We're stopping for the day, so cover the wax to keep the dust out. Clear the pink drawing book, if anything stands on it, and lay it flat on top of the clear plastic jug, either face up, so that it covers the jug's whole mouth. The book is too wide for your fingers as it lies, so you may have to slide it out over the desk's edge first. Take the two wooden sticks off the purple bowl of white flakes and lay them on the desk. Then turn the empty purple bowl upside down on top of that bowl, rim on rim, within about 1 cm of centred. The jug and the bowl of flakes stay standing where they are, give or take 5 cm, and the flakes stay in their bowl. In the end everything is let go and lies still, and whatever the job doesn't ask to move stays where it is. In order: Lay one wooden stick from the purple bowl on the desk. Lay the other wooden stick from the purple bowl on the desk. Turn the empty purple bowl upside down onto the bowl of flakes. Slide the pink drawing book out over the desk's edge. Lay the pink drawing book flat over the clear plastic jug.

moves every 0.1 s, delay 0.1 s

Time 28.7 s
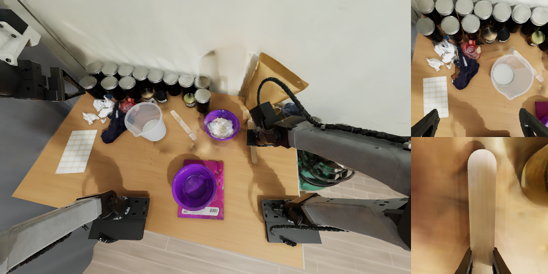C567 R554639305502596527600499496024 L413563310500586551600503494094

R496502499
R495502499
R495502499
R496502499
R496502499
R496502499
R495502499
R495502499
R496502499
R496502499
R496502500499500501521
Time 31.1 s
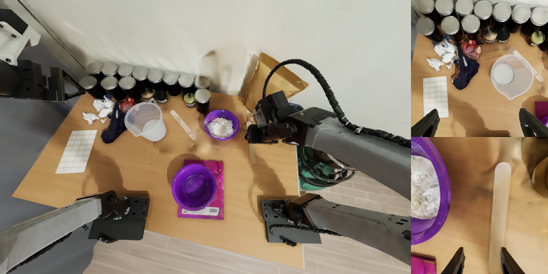C567 R547626302483596524598518501044 L413563310500586551600503494094

R467488474494489528495
R467487476494489528495
R467487476495489528494
R467486477495489529500
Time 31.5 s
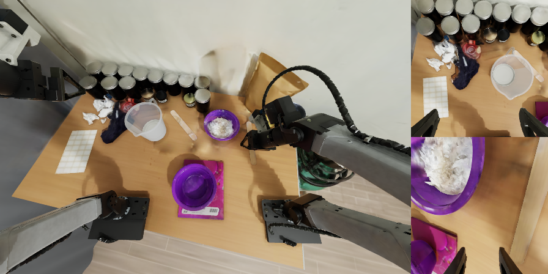C567 R540625294459590514591540507039 L413563310500586551600503494094

R468484477495488529495
R468482478496488530500
R469482478495488530495
R470483476495489530500
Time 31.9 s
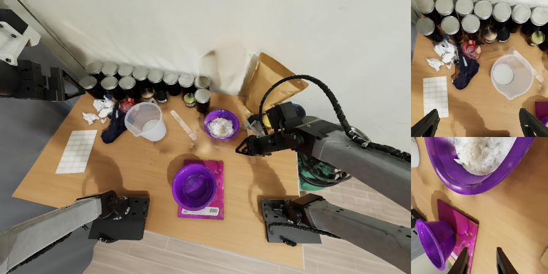C567 R533623287438578503578562510033 L413563310500586551600503494094

R470483476494488530500
R470483474494488530500
R472481475493488530495
R474480475493488530495
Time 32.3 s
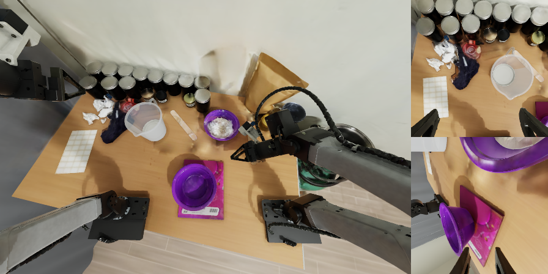C567 R526621280421561492560579511030 L413563310500586551600503494094

R475478475493487531494
R477476475493487531500
R483479481495490524500
R486479483495490522500
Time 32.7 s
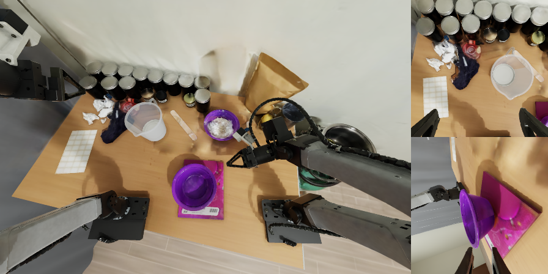C567 R520619273410540481539592509024 L413563310500586551600503494094

R488479484496490521500
R489482483495490520500
R493485486495492516500
R493488488496493514500
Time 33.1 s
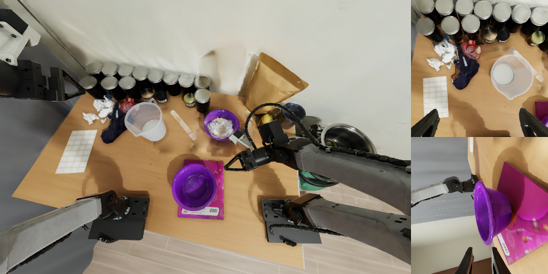C567 R517616270407525474524597508024 L413563310500586551600503494094

R494492490497494513500
R495494490497494510500
R495496493498495508500
R495497496499496506500
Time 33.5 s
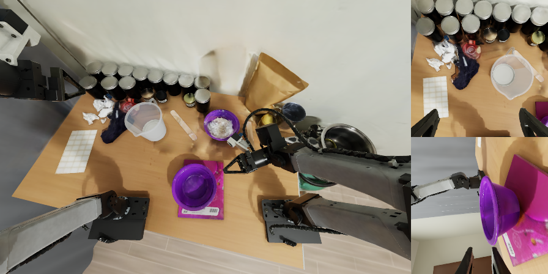C567 R516616268406518470517598506024 L413563310500586551600503494094

R495497495500497506500
R497498494498497504500
R498496494497497504500
R498495496498497504500
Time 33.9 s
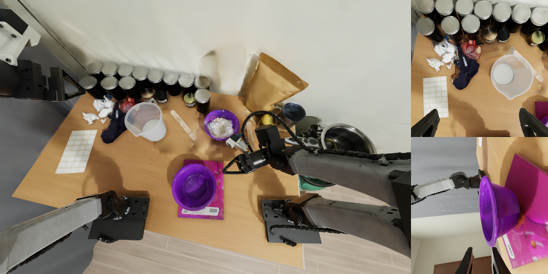C567 R515617267406517470516599506024 L413563310500586551600503494094

R499495495498497504500
R499495495498497504500
R499495494498497504500
R499495494498497504500
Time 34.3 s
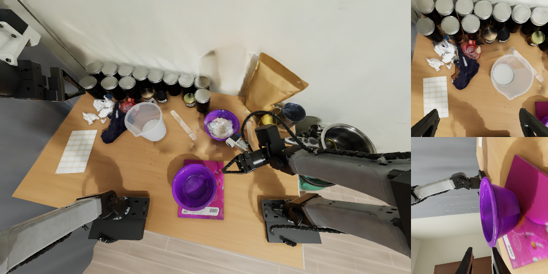C567 R515617268406517470516599506024 L413563310500586551600503494094

R499495494498497503500
R499495494498497503500
R499495494499496504500
R499495494499496504500
R499495494499497504500
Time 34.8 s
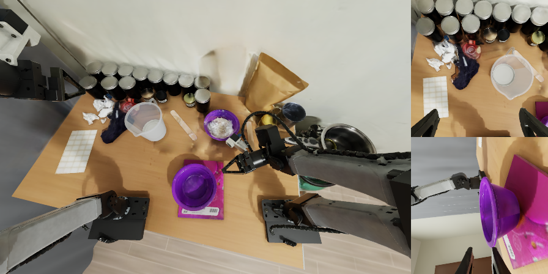C567 R515617268406517471516599505024 L413563310500586551600503494094

R499494495499497504500
R499494495499497504500
R499494495499496504500
R499494495499496504500
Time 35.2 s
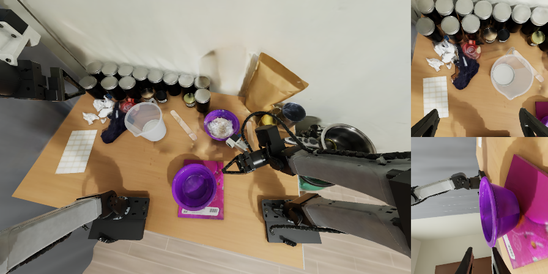C567 R515617267406517471516599505024 L413563310500586551600503494094

R499494495499496504500
R498493496500497504500
R498492497500497504500
R498492498500497504500
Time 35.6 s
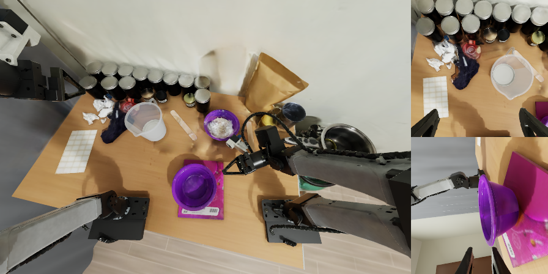C567 R515617267406517470517599504024 L413563310500586551600503494094

R498492497500497504500
R498492497500497504500
R498492497501497505500
R498492498501497505500
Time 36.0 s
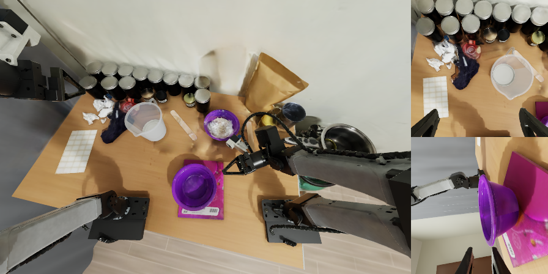C567 R515617267406517470517598504024 L413563310500586551600503494094

R498492497501497505500
R498493497500497504500
R498493497500497504500
R498493496500497504500
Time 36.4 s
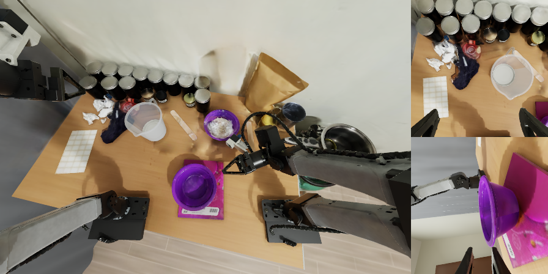C567 R515617267406517470517599504024 L413563310500586551600503494094

R498493496500497504500
R498493496500497504500
R498493496500497504500
R498493496500497504500
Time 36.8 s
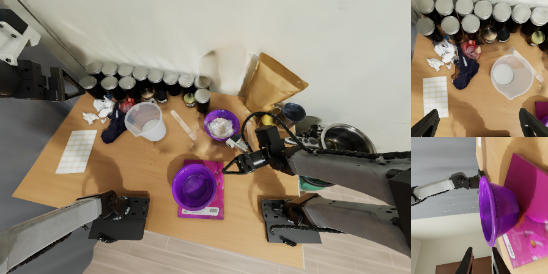C567 R515617267406517470516599504024 L413563310500586551600503494094

R498493496500497504500
R499493495500497504500
R499494495500496504500
R499494495500496504500
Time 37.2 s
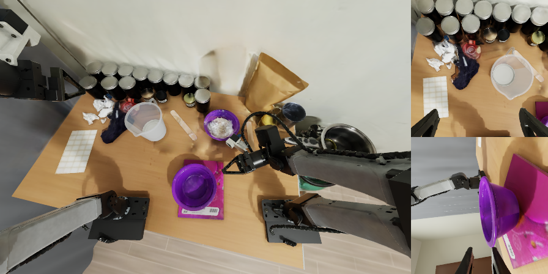C567 R515617267406517470516599504024 L413563310500586551600503494094

R498493496500497504500
R498492497500497504500
R498492497500497504500
R498493497500497504500
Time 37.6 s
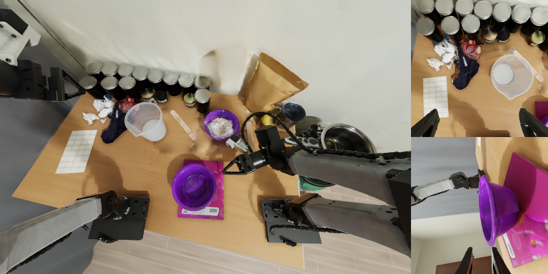C567 R515617267406517470517599504024 L413563310500586551600503494094

R498493497500497504500
R498500498502497505504
R499507499503497506500
R498510497502497505508
R498508495501497505506
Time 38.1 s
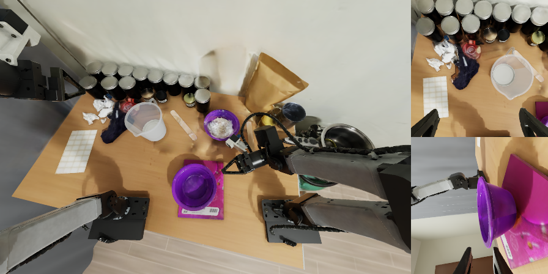C567 R515620267406517470517599504028 L413563310500586551600503494094

R497502495502497505508
R496499496502497505505
R496498495501496505508
R496498495501497504506
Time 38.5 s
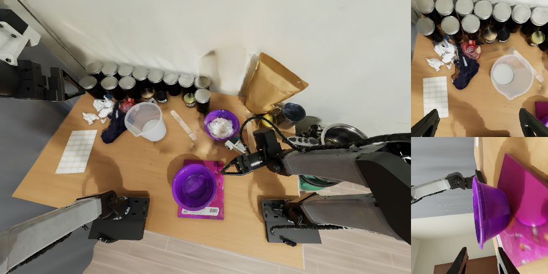C567 R515622267406517470516599506038 L413563310500586551600503494094

R496498494500497504508
R496498494500497504505
R495498495500497503508
R495497495500497503506
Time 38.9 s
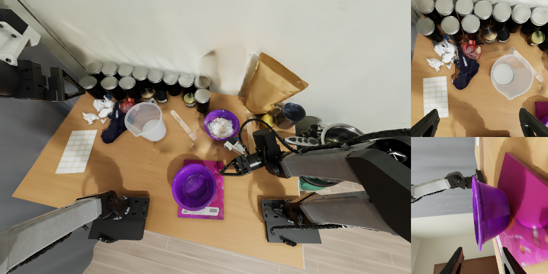C567 R514623267406516470515599506047 L413563310500586551600503494094

R495497495500497503500
R496498495500498502500
R496498495500498502500
R495498495501498502500
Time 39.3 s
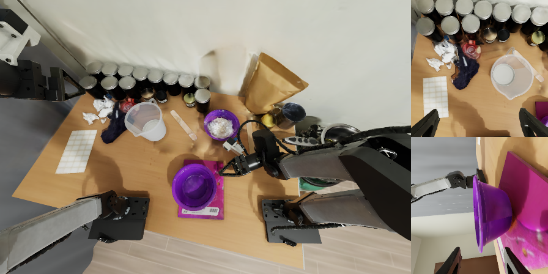C567 R513623266406515469514599505052 L413563310500586551600503494094

R494498496
R494499496
R494498496
R495498496
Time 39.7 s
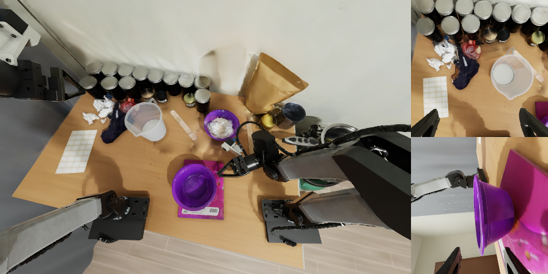C567 R512623265406514469513599505052 L413563310500586551600503494094

R492499495
R490499494
R490500495
R490498497
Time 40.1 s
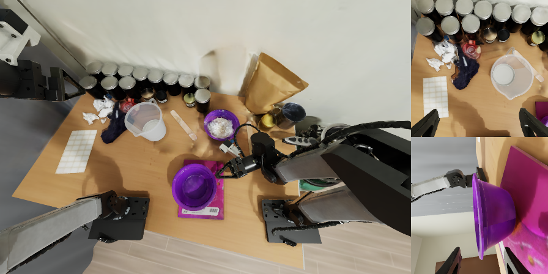C567 R510624264406515468514599504052 L413563310500586551600503494094

R490497498502499503500
R492497497502499502500
R494497497
R494496497502499502500
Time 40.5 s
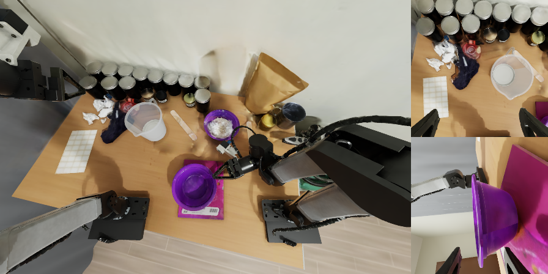C567 R507624264406514468514599504052 L413563310500586551600503494094

R496498496501499502500
R497500495499499501500
R499500496
R499499497
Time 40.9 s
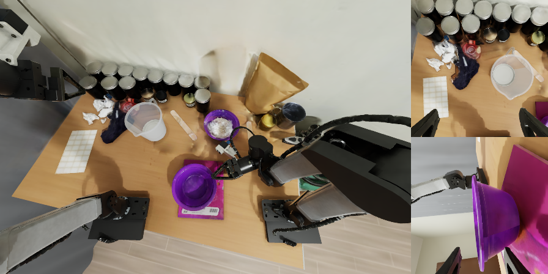C567 R506624263406514468514599503052 L413563310500586551600503494094

R499498497
R499498497
R499499497
R499499497
R499499497
R499499497
R499499497
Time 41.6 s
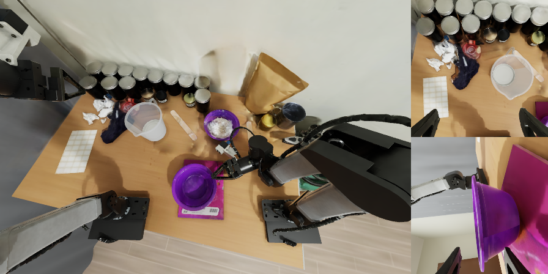C567 R506624263406514468514599503052 L413563310500586551600503494094

R499499497
R500499497
R500499497
R500499497
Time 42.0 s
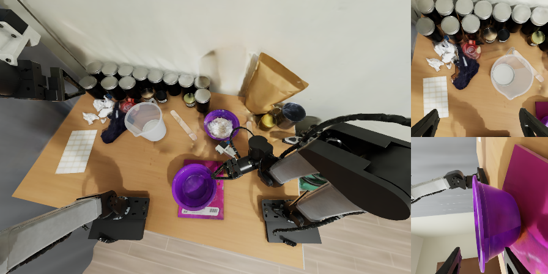C567 R506624263406514468513599504052 L413563310500586551600503494094

R500499497
R500499498
R500499498
R500499498
R500499498
R500499498
R500499498
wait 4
R500500499501500500460
R500500499500500500460
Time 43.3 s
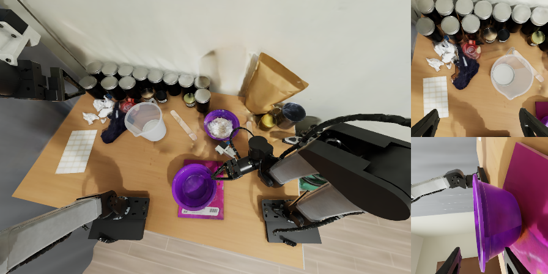C567 R506624263406513468513599504043 L413563310500586551600503494094

R500500500500500500466
R500499501501500500487
hold
hold
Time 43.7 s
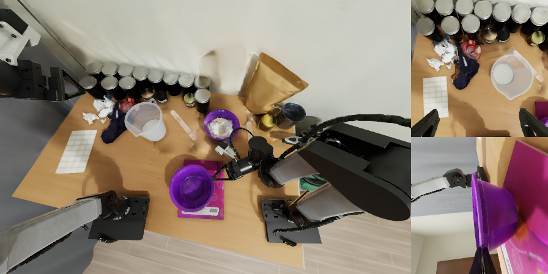C567 R506624262406514467513599504003 L413563310500586551600503494094

hold
R498487504503500502498
R496475506504500503498
R496459506505500503498
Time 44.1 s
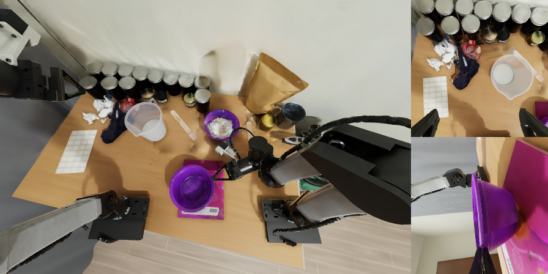C567 R506623262406514467513599504003 L413563310500586551600503494094

R497450505503500502498
R500468501
R502493498494500496498
R503513497490500493498
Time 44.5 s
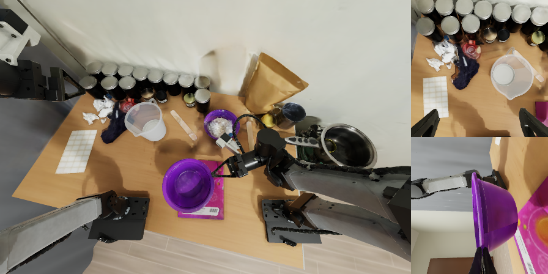C567 R505608264406511468507599513003 L413563310500586551600503494094

R502515498491500494498
R502509499495500497498
R501506500
R501503500
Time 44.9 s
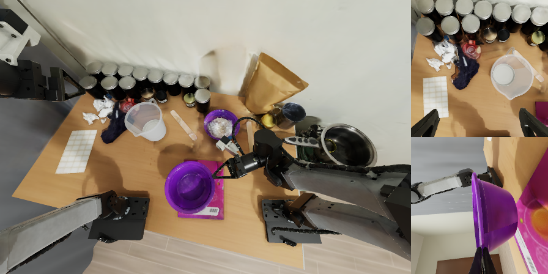C567 R506611263406513468512599505003 L413563310500586551600503494094

R501503500
R501502500
R501502500
R501502500
R501502500
R501502500
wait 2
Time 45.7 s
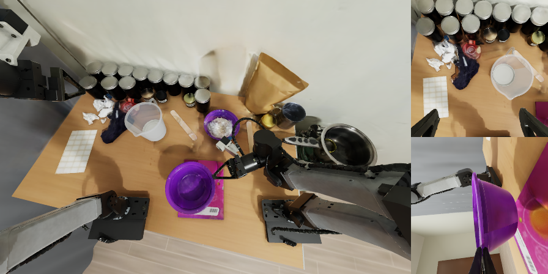C567 R506612262406514467513599504003 L413563310500586551600503494094

hold
hold
hold
R496489500504506501498
R491480500507513501498
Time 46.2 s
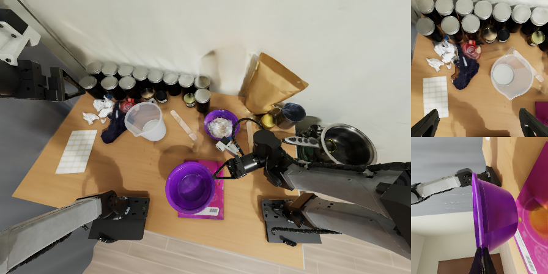C567 R506612262406514468513599504003 L413563310500586551600503494094

R487476503508518501498
R484474508508522502498
R483482514504524501498
R484487516501526501498
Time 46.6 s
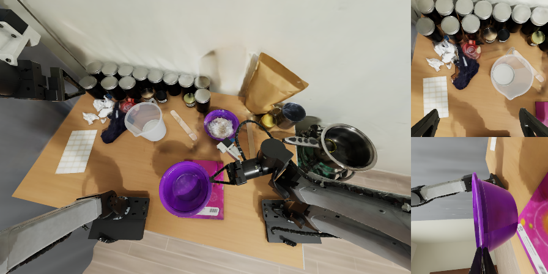C567 R503606260403514479512599510003 L413563310500586551600503494094

R484487519501526502498
R485485520501526503498
R485486522501526504498
R485489523501527504498
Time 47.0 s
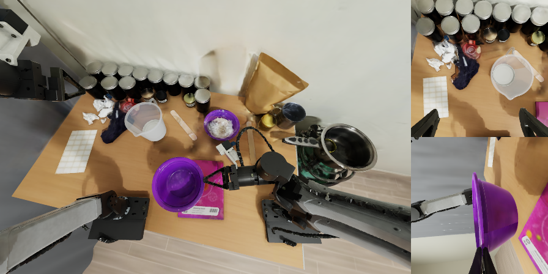C567 R498604260401515496515599507003 L413563310500586551600503494094

R483486524501527506498
R481483525501527507498
R479482524501526508498
R477478524502526510498
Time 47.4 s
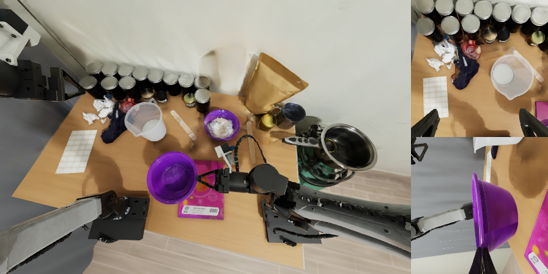C567 R493606262402517513517598503003 L413563310500586551600503494094

R469479522501525511498
R463482519500525511498
R459487515499522510498
R460490512499519510498
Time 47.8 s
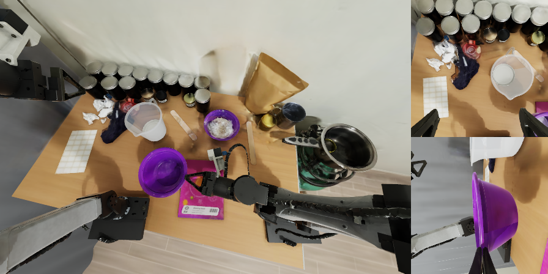C567 R482608263406516529517599499003 L413563310500586551600503494094

R462493510498517509498
R474490509499514508498
R477496506498512507498
R477504504498510507498
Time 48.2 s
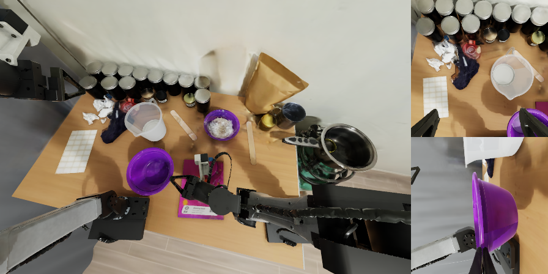C567 R471612263409515538515599496003 L413563310500586551600503494094

R477508502498508505498
R486512503499506505498
R494509505500506506498
R496504507501506507498
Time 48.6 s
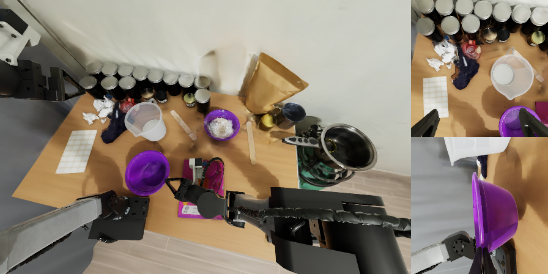C567 R466620262410517540516598493003 L413563310500586551600503494094

R495501506501505507498
R495493505501505508498
R494490505501504508498
R495491504501504506498
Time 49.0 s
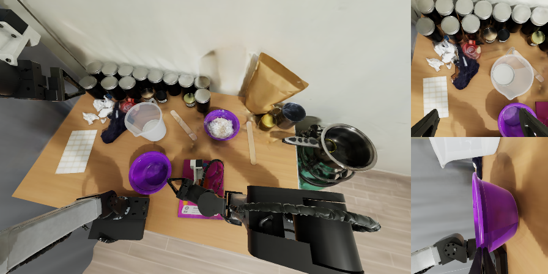C567 R466625262410517541515599492003 L413563310500586551600503494094

R496492504501504505498
R499497504501504503498
R502502503501504500498
R502502503501504500526
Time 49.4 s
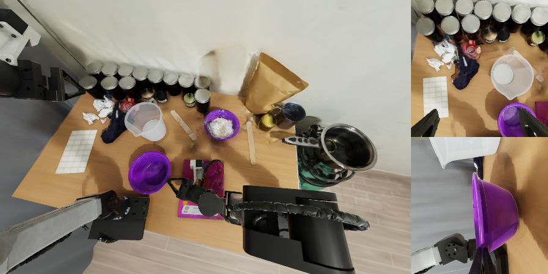C567 R466625262410515541513599492003 L413563310500586551600503494094

R502500503501504500526
R502500503501504500518
R502501503501504500500
R502501503501504500500
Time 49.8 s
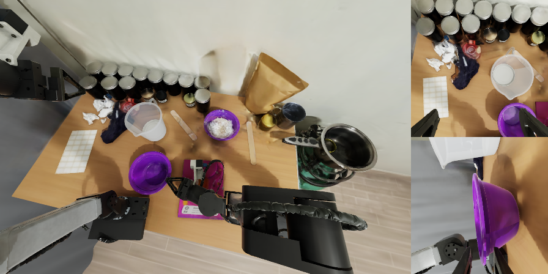C567 R466625263410515542513599492027 L413563310500586551600503494094

R502501503501503500500
R502498498501509502507
R501494492501514504507
R499497489500519503511
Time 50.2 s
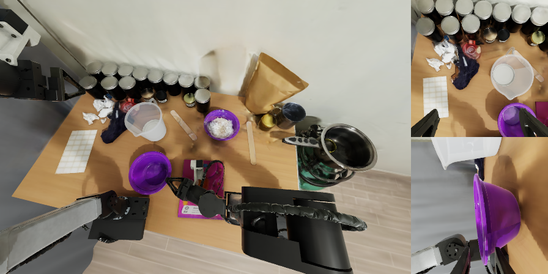C567 R466625261411514543512599492032 L413563310500586551600503494094

R496498493500524503507
R495500500500528502507
R497505503500530500500
R499507503500532498500
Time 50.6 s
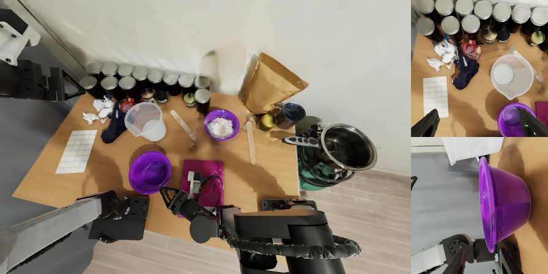C567 R462622255418509556505599491043 L413563310500586551600503494094

R499508502501533497500
R499508502501534496500
R499510502502534496500
R502511510503527494500
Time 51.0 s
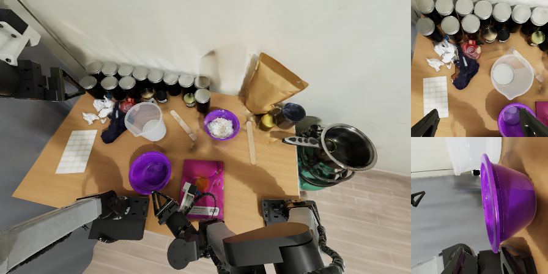C567 R456621252434508575498599488044 L413563310500586551600503494094

R506512517503520493500
R509511519503514492500
R506506516503510495500
R503502515502508497500
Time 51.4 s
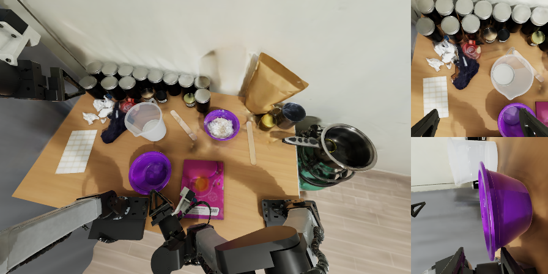C567 R455623254445508583499599489044 L413563310500586551600503494094

R502502512502507497500
R502502510502506497500
R504504507502505496500
R507508505503505494500
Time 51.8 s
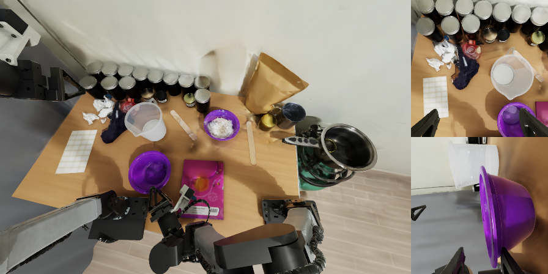C567 R455623256447508584498599489044 L413563310500586551600503494094

R509510504503505493500
R510511504503505493500
R509510504503505493500
R509510505503505493500
R509510505503505493500
R509510505503505494500
R509510504503505494500
R509509505503505494500
R509508505503505494500
R509507505503505494500
